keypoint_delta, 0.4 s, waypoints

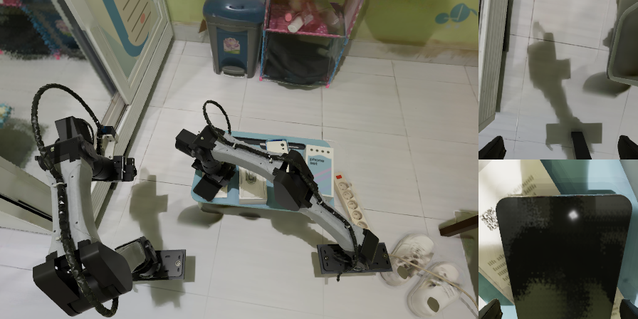R -86 822 393, 1 99 10, 84 5 -55, 93. L -348 679 333, -1 95 32, 100 0 3, 90. Camera 1061, 0 87 48, 100 0 0

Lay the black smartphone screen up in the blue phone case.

R499505498499500501507498497 L500500500496500500504500500
